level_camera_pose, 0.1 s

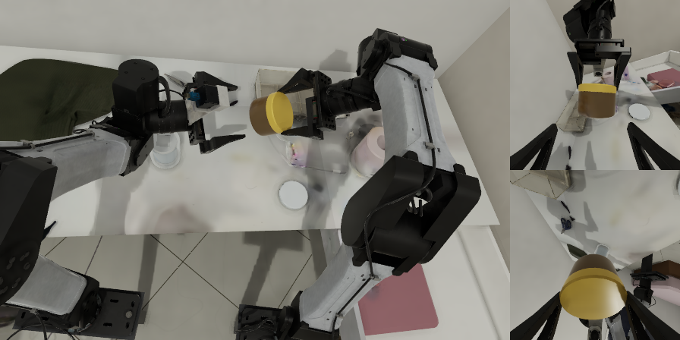R 151 482 380, -68 71 17, 14 36 -92, 81. L 49 483 366, 95 11 29, 23 36 -90, 93. Camera 699, 16 88 45, 98 -18 0
R538620345432571517514536408081 L512621341595511529523536410093

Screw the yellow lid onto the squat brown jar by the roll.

R538619344432571518549562439041 L503620339588521543538522410095
